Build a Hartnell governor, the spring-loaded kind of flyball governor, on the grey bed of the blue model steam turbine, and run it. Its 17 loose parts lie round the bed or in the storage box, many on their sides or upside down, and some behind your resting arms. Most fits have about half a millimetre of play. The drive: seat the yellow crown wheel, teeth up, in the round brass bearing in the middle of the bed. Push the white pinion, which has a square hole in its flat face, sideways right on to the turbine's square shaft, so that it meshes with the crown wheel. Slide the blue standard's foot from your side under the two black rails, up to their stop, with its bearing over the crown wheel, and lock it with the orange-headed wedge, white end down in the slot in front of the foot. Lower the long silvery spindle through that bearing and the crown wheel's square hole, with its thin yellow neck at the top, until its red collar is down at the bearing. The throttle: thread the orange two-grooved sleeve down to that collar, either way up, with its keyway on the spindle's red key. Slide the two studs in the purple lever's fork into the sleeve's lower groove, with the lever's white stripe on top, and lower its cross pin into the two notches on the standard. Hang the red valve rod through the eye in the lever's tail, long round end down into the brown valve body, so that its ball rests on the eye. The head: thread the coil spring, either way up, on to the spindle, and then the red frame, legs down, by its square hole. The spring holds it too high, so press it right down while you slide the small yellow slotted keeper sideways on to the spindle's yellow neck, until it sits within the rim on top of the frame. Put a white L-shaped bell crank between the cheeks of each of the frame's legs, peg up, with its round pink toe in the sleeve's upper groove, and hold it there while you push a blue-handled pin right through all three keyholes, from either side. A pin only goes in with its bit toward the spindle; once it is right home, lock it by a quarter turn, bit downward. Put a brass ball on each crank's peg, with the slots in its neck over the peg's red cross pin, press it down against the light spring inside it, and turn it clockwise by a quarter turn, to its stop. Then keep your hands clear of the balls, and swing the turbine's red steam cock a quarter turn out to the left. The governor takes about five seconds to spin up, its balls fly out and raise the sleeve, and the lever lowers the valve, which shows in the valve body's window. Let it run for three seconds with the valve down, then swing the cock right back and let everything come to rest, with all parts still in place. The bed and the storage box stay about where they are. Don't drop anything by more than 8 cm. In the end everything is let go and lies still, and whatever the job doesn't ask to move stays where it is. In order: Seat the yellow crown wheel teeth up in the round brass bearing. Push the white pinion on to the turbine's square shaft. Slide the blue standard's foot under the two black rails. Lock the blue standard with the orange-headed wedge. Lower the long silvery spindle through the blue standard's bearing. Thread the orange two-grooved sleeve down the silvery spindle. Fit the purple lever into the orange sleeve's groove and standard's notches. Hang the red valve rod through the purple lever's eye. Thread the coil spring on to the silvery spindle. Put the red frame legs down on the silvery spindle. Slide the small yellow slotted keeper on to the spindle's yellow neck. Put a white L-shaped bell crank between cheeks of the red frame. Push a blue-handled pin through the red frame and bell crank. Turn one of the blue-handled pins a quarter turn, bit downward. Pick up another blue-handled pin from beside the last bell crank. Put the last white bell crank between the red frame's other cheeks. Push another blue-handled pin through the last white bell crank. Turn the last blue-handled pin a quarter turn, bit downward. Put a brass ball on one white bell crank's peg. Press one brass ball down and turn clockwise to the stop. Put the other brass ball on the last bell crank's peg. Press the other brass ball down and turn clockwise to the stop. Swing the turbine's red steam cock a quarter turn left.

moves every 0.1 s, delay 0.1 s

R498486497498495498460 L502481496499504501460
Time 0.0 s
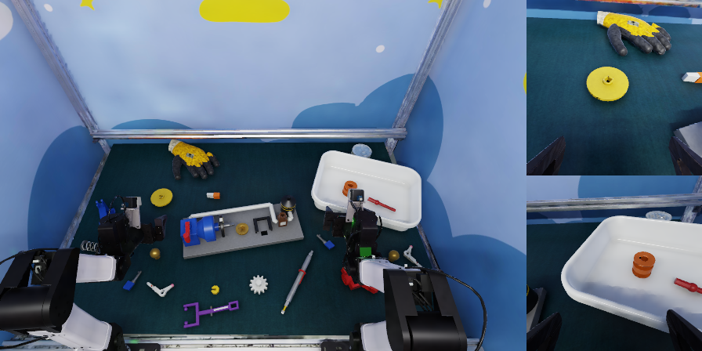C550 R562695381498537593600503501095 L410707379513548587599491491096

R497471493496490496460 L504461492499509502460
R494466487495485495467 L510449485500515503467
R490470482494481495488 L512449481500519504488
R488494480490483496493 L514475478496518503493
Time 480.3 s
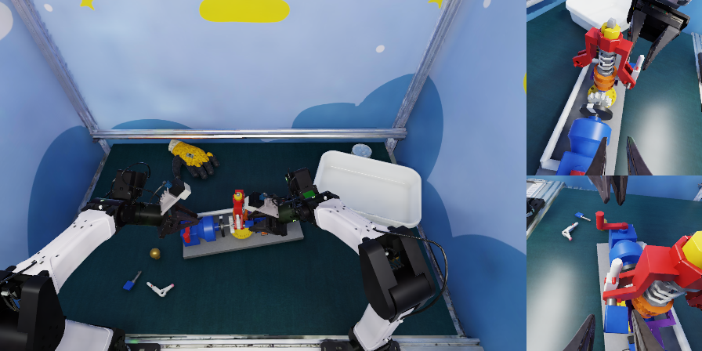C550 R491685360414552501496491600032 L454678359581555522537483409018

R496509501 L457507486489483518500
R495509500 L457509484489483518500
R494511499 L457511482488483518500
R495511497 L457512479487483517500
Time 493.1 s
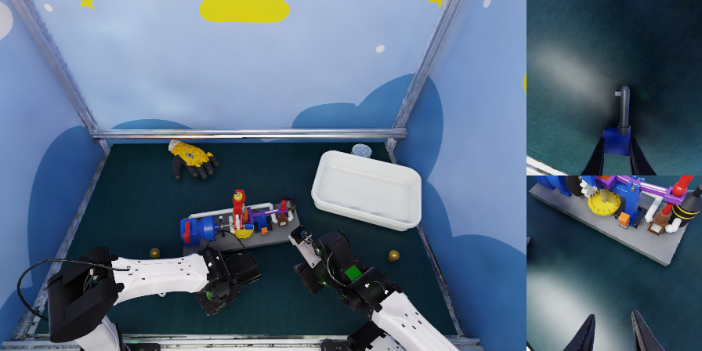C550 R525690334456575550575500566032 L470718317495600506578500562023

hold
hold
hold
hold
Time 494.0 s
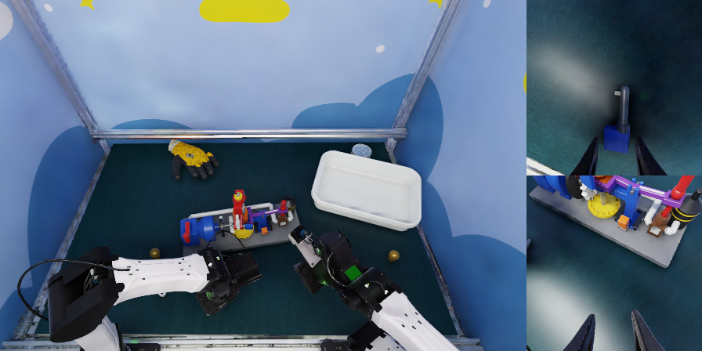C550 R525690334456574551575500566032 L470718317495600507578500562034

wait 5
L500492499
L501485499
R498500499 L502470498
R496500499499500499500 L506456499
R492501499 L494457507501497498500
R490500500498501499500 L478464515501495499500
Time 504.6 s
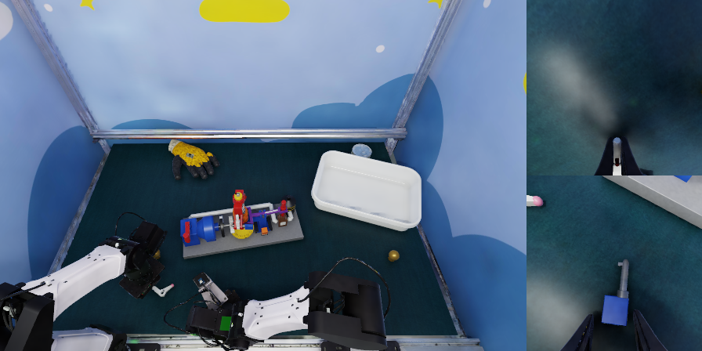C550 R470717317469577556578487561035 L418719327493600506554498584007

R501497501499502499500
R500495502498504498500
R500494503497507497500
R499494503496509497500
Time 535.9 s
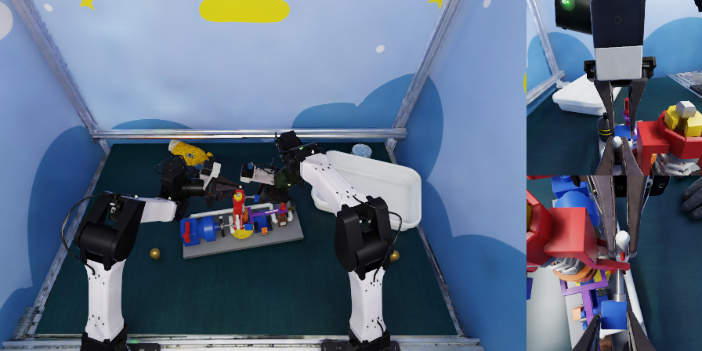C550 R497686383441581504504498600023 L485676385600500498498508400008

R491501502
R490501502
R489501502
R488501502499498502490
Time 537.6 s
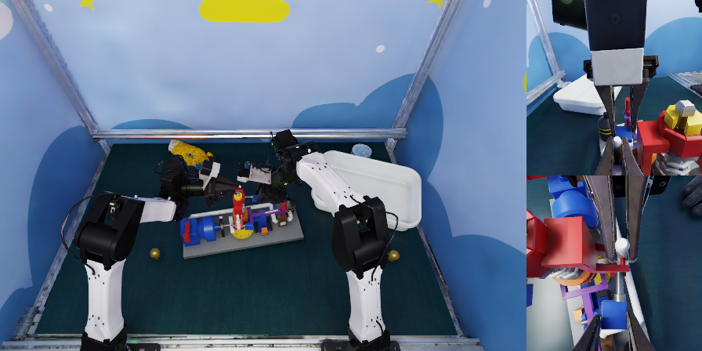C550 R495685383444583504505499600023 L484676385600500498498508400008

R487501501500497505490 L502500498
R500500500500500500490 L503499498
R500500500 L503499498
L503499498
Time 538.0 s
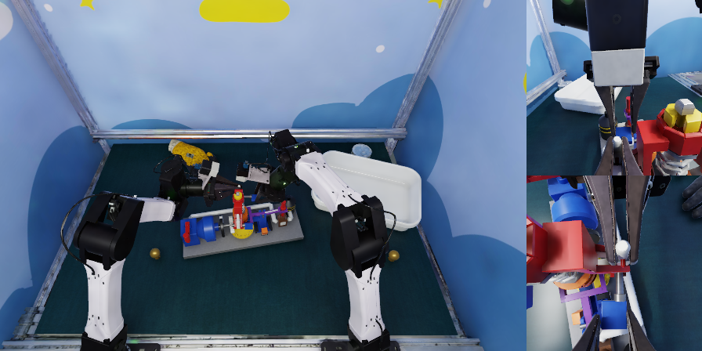C550 R495686383443582503505499600023 L484676385600500499499508400008

L503499498
L503499498
L502499498
L502499498
L502499498
L502499498
L502499499
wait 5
R502500501500500501490
R505501502500500502490
R506501502500499503490
R507501502501499505490
R508502502500499505490
R509501502501499505490
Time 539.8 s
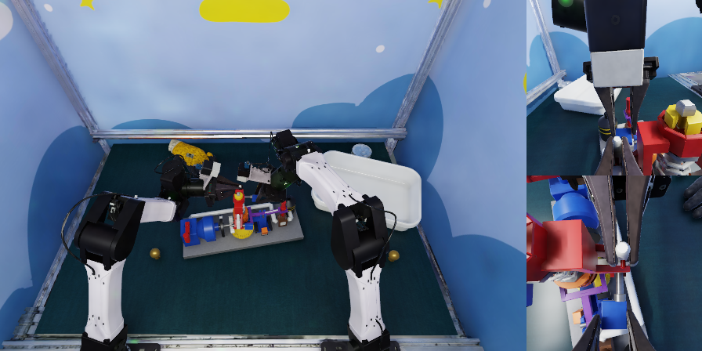C550 R495686383442581502504500600023 L485676385600500499499508400008

R509501502502499503490
R508500502
R508499501
R508499501
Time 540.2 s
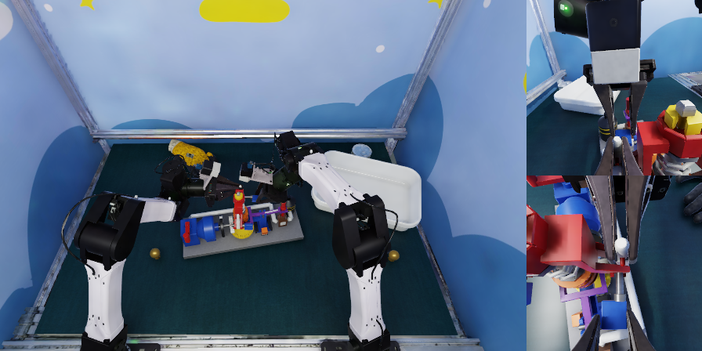C550 R495686383438579501503501600023 L485676385600500499499508400008

R508499501
R508499501
R508499501
R508499501
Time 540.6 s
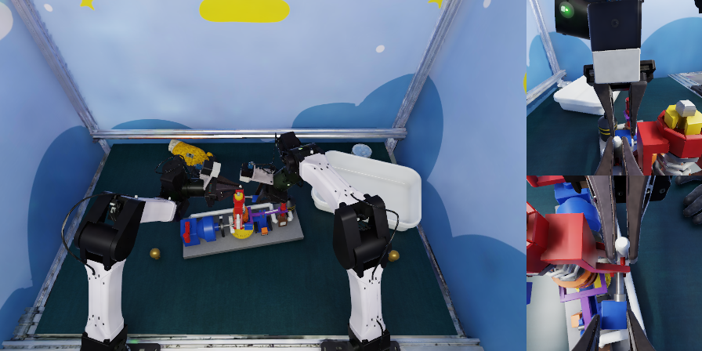C550 R495687383437578501502500600023 L485676385600500499499508400008

R506499501
R505499500
R505499500 L498500500
R505499500 L498500500
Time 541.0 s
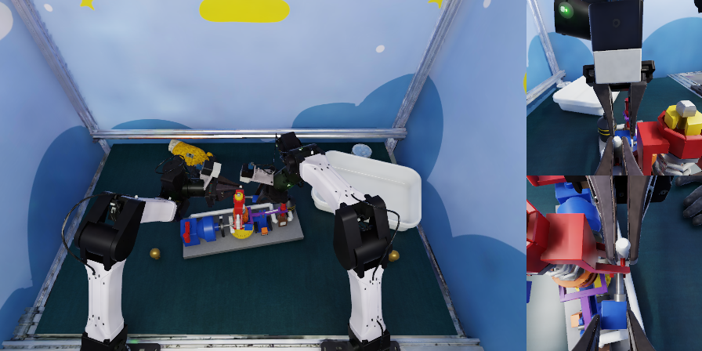C550 R495686383437578502502499600023 L485676385600500498498508400008

R505499500 L498500501
R504499500 L498500501
R504499500 L498500501
R504499500 L498500501
R504499500 L498500501
R503500500 L498500501
R503500501 L498500501
R503500501 L498500501
R502500501 L498500501
R502500501 L498501501
R502500501
R502499502
R501500502
hold
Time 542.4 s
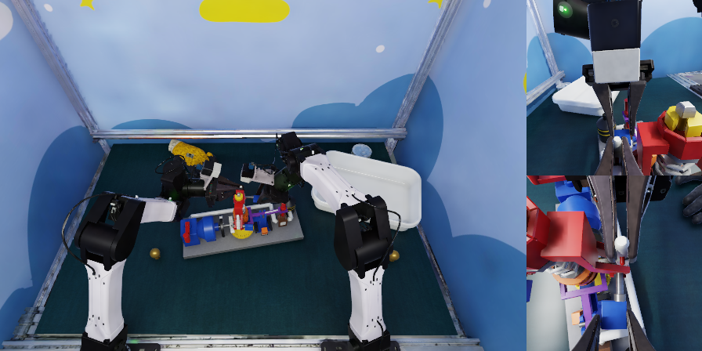C550 R496686383438578502502499600023 L485676385600500498498509400008

hold
R497500501
R494500500
R494500500
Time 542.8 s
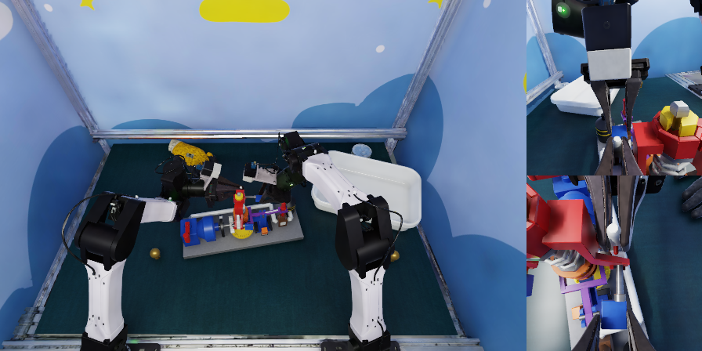C550 R498686383439579502503500600023 L485676384600500497497509400008

R494500500
R495500500
R496500500
R497501500
R497501500
R497501500
R497501500 L499500503
R497501500 L499500504
R498501500 L499500504
R498501499 L499500505
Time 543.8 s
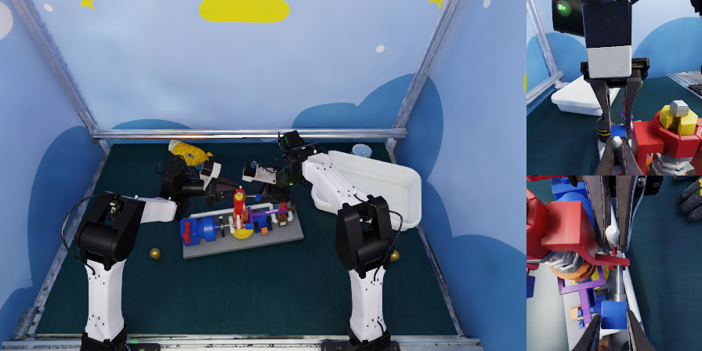C550 R498686384439579503503498600023 L485676384600500497497509400008

R499501499 L500500504
L500500504
R499501499 L500500504
L500500504
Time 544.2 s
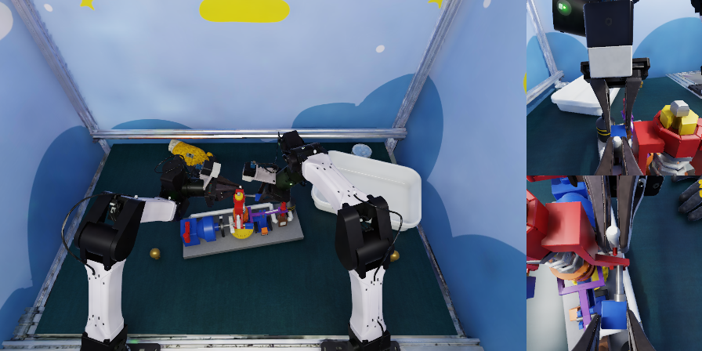C550 R497686384439579503503498600023 L485676385600500497497508400008

L500500504
L500500503
L500500502
hold
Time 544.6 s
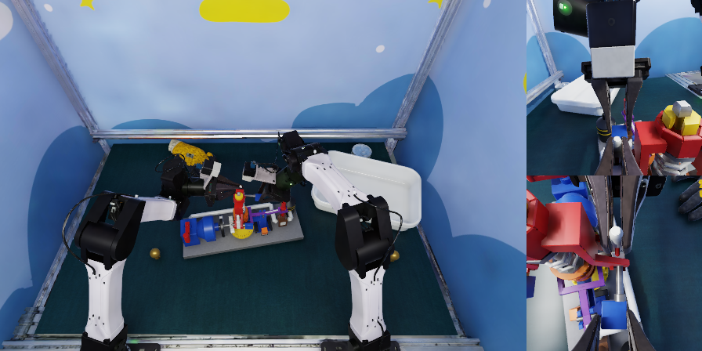C550 R497686384439579503503498600023 L485676385600500496496508400008

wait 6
R500501498
hold
hold
hold
hold
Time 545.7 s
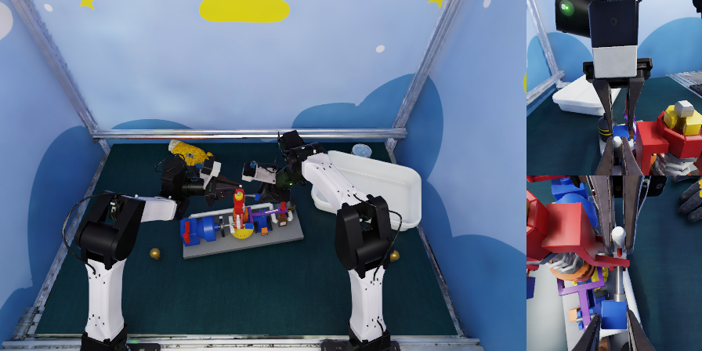C550 R497686384438579503503498600023 L485676385600500497497508400008

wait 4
R500502499
R499502499500499500490
R497502498501498500490
R497502498
R497502499
R497502499502499499490
R497502499
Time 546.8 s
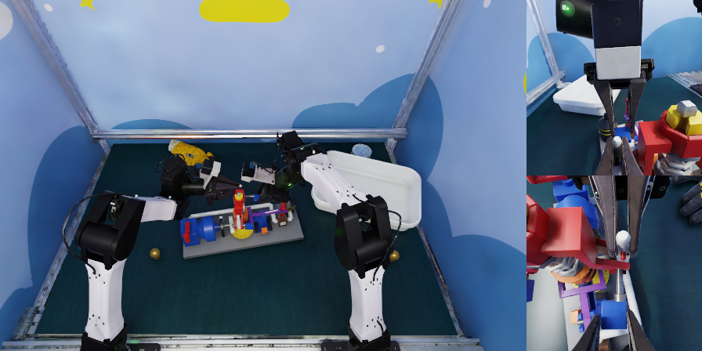C550 R496686384438578503502498600023 L485676386600500497497509400008

R496501499
R496500499
R496500499
R495500499
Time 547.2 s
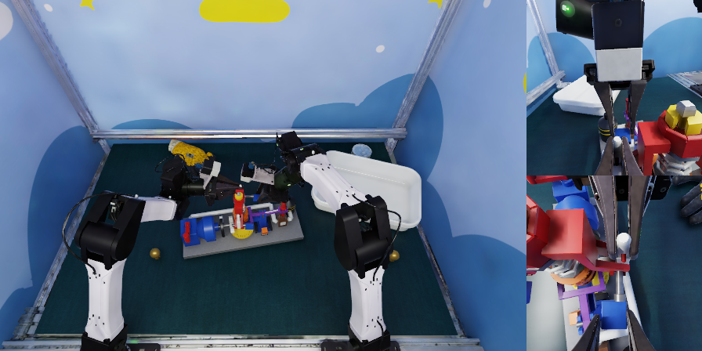C550 R496686384438578503502498600023 L485676386600500497497509400008

R495500499
R495500499
R496500499
R496500499
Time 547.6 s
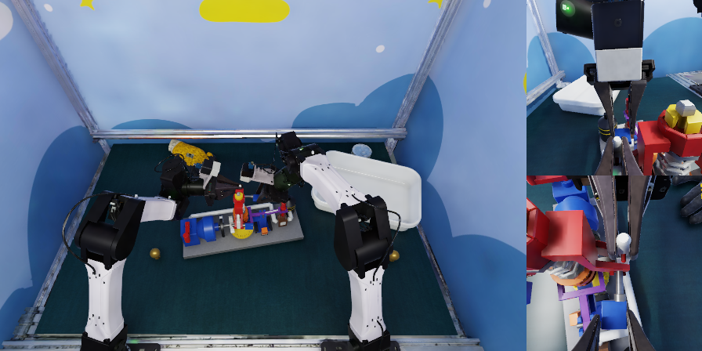C550 R496686384438578503503498600023 L484676386600500497497508400008

R497500499
R498500499
hold
hold
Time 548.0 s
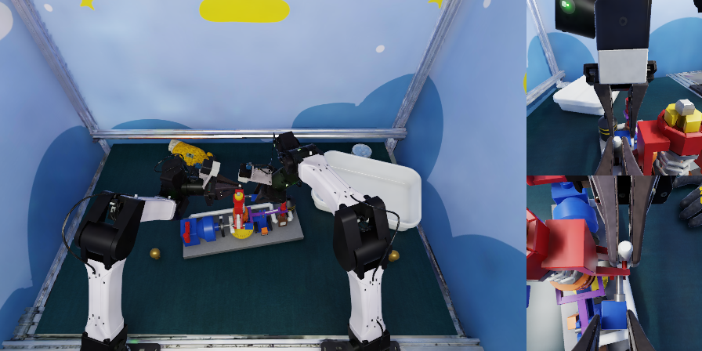C550 R494686384438578504502496600023 L484676386600500497497508400008

R502501499
R503501499
R502500499
R502500499
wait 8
R502500501499500501490
R503500502498500501490 L500501500
R502500502497499502490
R500500502497498503490
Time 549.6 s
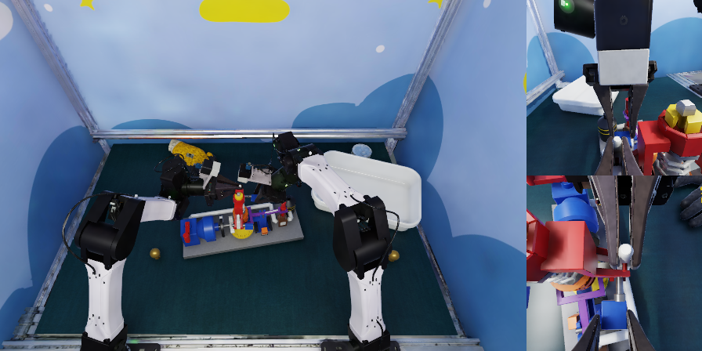C550 R494686384438579504502497600023 L485676385600500497497508400008

R497500501497498503490
R495500500498498503490
R494500499498499503490
R495501500498499504490
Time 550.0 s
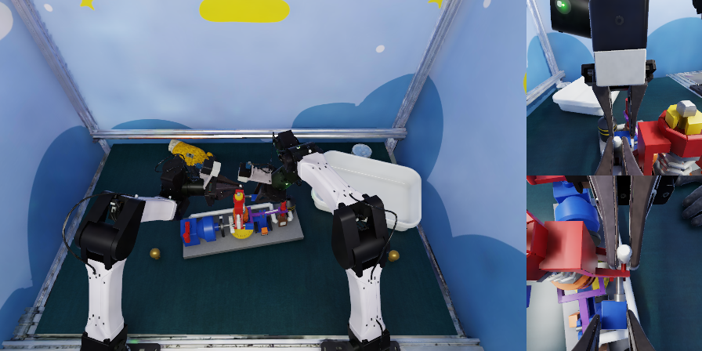C550 R494686384439579502501498600023 L485676385600500497497508400008

R495500501499499504490
R494500501499499504490
R494501501499499504490
R493501501499499504490
R492500501499499504490
R491500501499499504490
R491500501500499504490
R491500501500499504490
R491500501500499504490
R492500500499499504490
R492501500499499503490
R492501500499499503490
R492500500499499503490
R493500500500499503490
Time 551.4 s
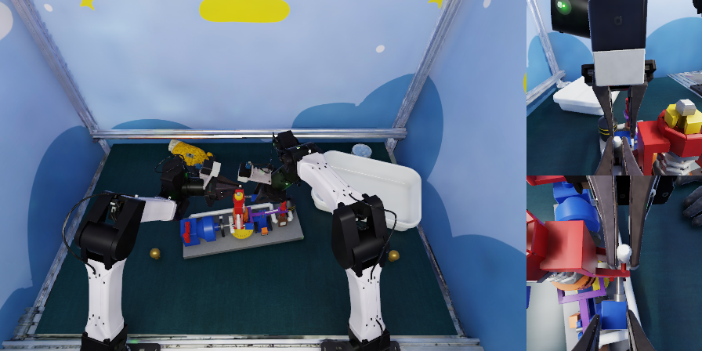C550 R494686384439579502501499600023 L484676386600500498498508400008

R494500500
R495499500
R496499499
R498499499
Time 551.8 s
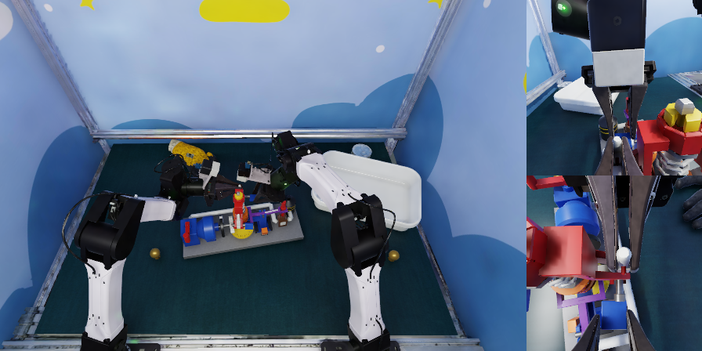C550 R493687384437578501501499600023 L484676386600500498498508400008

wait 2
R500499500499500501490 L500499500
R502499501 L500499500499500500500
R502499501498500501490
R503499501497500501490
R503499501496500501490
R503498501496500501490
R502498501496500501490
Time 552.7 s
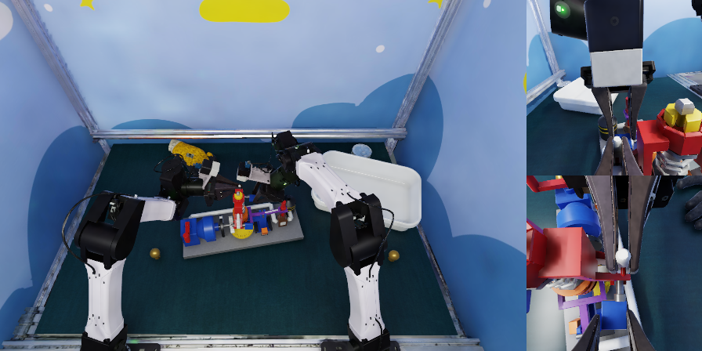C550 R493687384437577499501501600023 L484676386600500498498507400008

R501498500497500501490
R500498500
R500498500
R499498500500500501490
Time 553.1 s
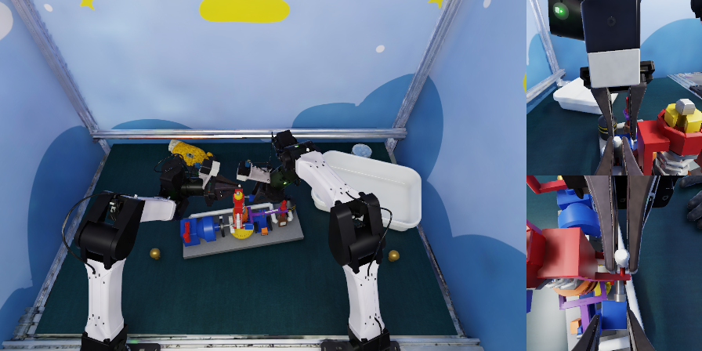C550 R493687384437577498500503600023 L484676386600500498498506400008

R498498500
R498498500
R498498501
R499498501
R498498500
R498498500
R498498501
R499498501
R499498501
R501498501 L501499500499500500500
R502498502501500500490 L501499501
R503498502 L501498501498500500500
R504498502 L500498501497500500500
R504498502 L501498501
R504498503 L501498501
R504498503
R504498503
R504498503
R504498503
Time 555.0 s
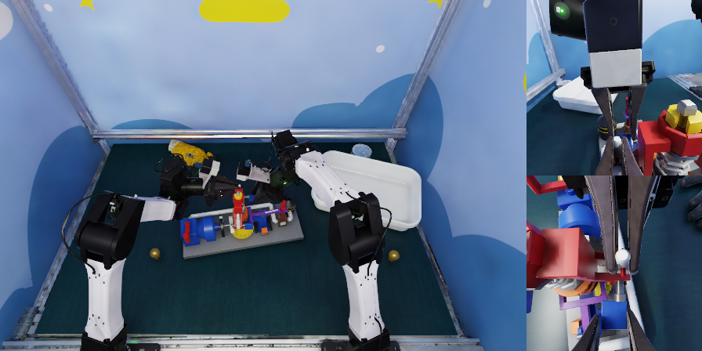C550 R493687384437577497500504600023 L484676386600500498498505400008

R504498503
R504498503
R504498503
R503498502
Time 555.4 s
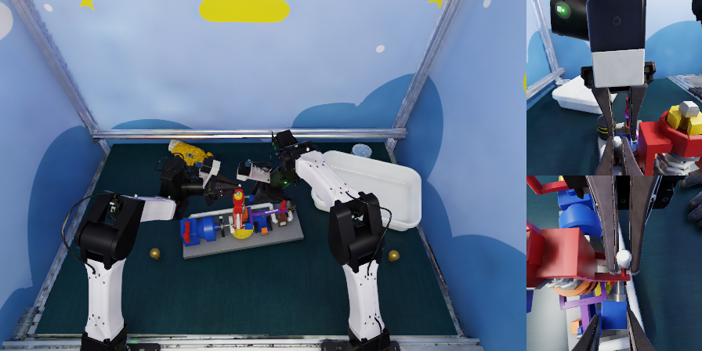C550 R493687384436577497500504600023 L484676386600501498498504400008

R503498502
R504499503 L497500501
R504499503 L497500501
R504499503 L497500501
R503499502 L497500501
R503500502 L498500501
R502500501
R502500501
R502500501
R502500501
R502500501
R502500501
R502500501
R502500501
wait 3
R500500500501500499490
R498500499 L499501499501500500500
R498500499502499500490 L499501499502500500500
R498500500 L499501499503500500500
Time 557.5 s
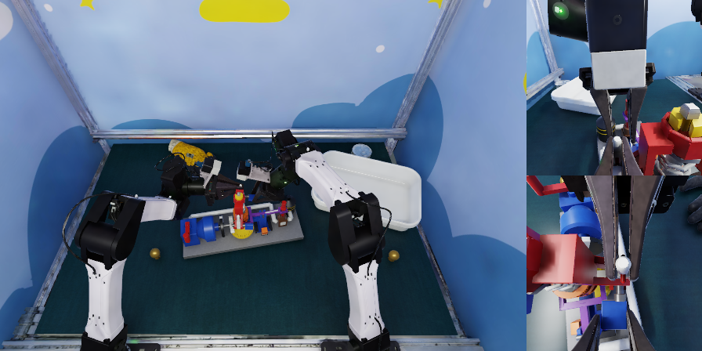C550 R492686384436577497499503600023 L485676386600500498498504400008

R498500500 L500501498
R497500500 L500501498
R496500499
R495499499502500500490
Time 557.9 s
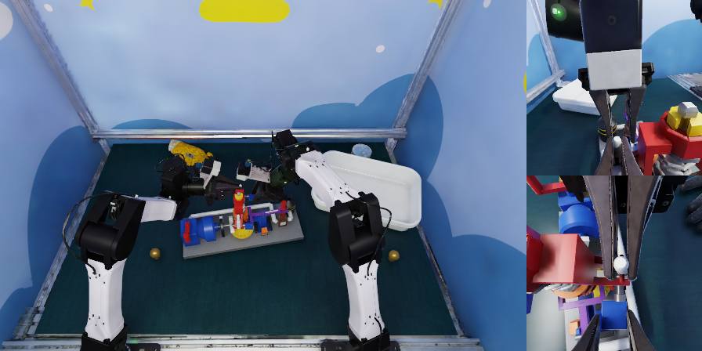C550 R492686384436577498499502600023 L485676386600500498498507400008

R495499500
R494499500
R494499499
R494499499
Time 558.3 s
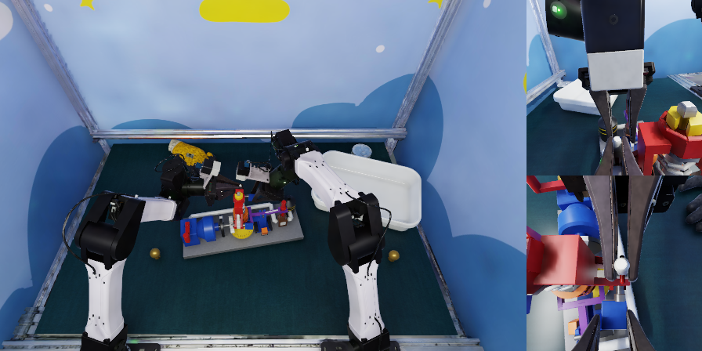C550 R492686384437577498499501600023 L485676386600500498498507400008

R495499499
R495499499
R495499499
R495499499
R496499499
R498500499
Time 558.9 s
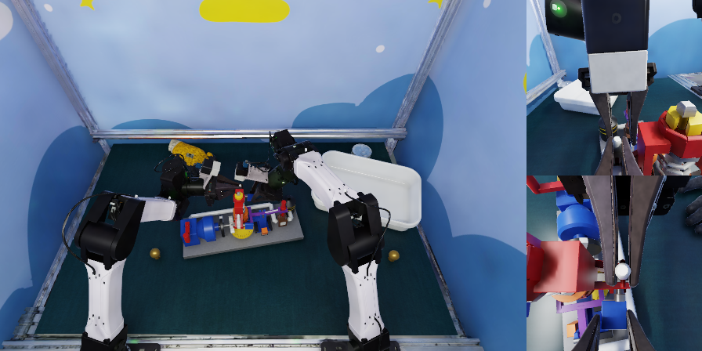C550 R491686384437577499498500600023 L484676386600500498498507400008

hold
hold
hold
hold
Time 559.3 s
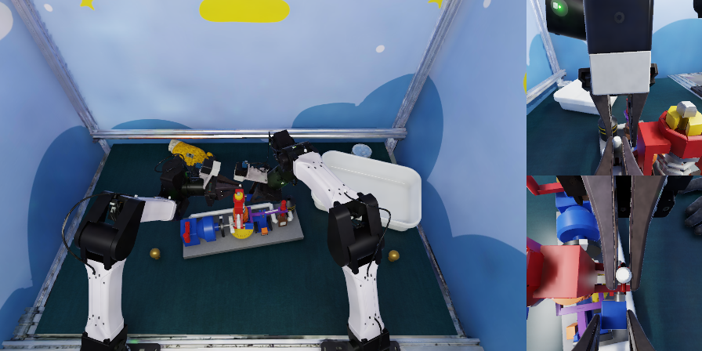C550 R491686384436577499499500600023 L484676386600500499498507400008

R499499499
R498499499
R497499499
R497499499
R496499499501500500490
R496499499
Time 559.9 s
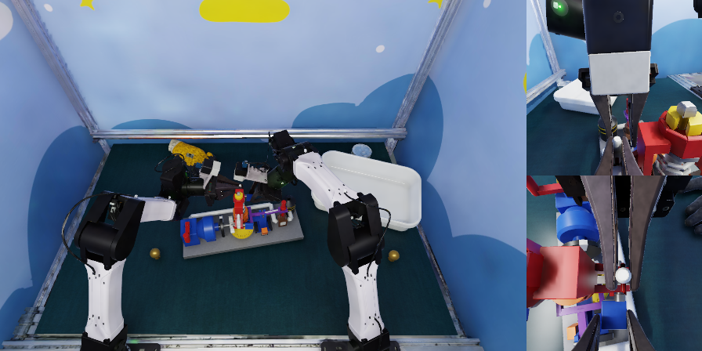C550 R491686384436577499499500600023 L484676386600500499498506400008

R496499499
R498499499
R498499499
R498499499
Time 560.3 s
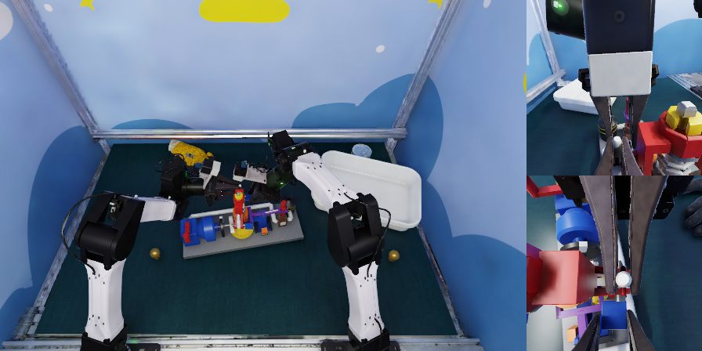C550 R490686384436577500500500600023 L484676386600500498498506400008

R498499499
R498499499
R498499500
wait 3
R499499500500500501514 L500500501500500500514
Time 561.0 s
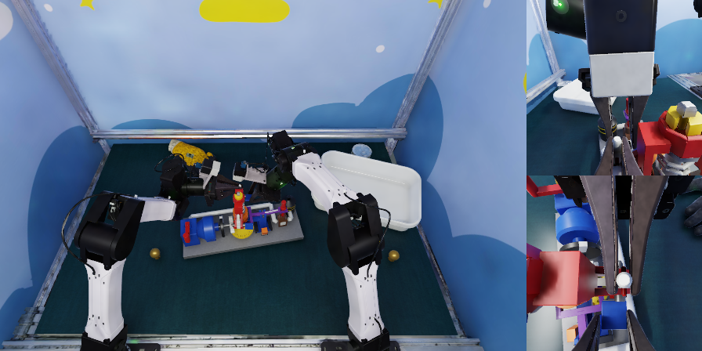C550 R490686384437577500500499600023 L484676386600500498498506400008

R499499500500500501509 L500500501500500500508
R499499499500500500507
R502502497
R504503497
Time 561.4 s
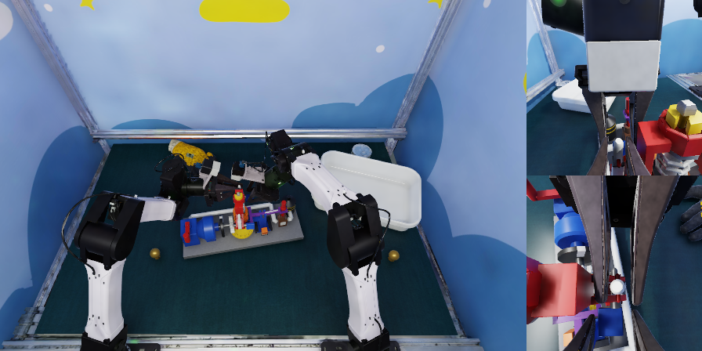C550 R489685385436576502499497600032 L484676385600501498498506400016

R504503497497500499500
R504503497
R504503498
R503502499
hold
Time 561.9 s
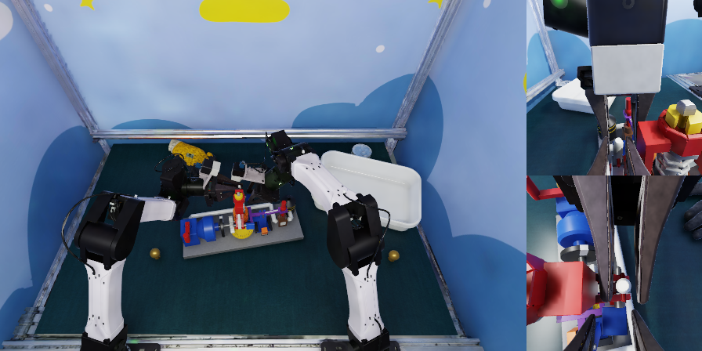C550 R489686384436577500499499600032 L484676385600501498498506400016

hold
hold
hold
hold
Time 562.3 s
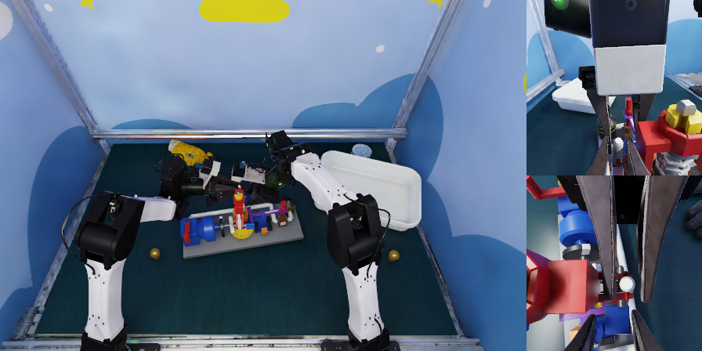C550 R489686383436577500499499600032 L484676385600501498498506400016

R500502501
R500502501
R500502501
R500502501
R500502501
R500503501
R500503501
R500503500
R500503500
R500503500
R500503500
R500502500
R500503500
R500502500
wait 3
L496501500
L492501500
L486501499
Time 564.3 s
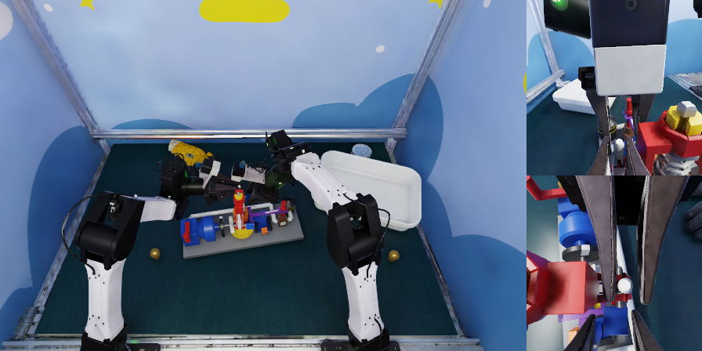C550 R489686384436577500498499600032 L484676386600500498498507400016

L481502499
R500498500 L472500497
R500494500 L467499495
R501492501 L463490494498498501500
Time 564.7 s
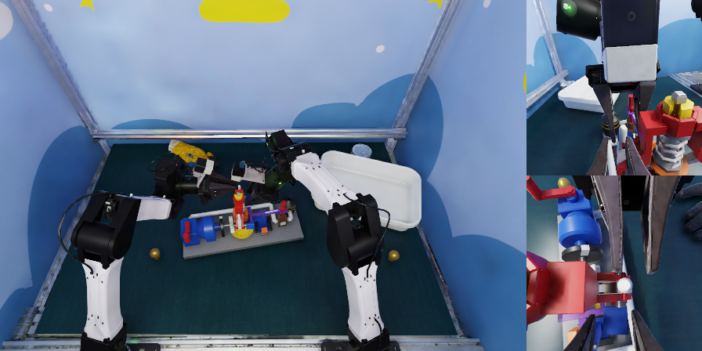C550 R489686384436577500498499600032 L479676387600500499499508400016

R501490503 L461479495498495501500
R502490503 L464472495499493501500
R501493504 L466468492498490501500
R500496504 L467472489496488502500
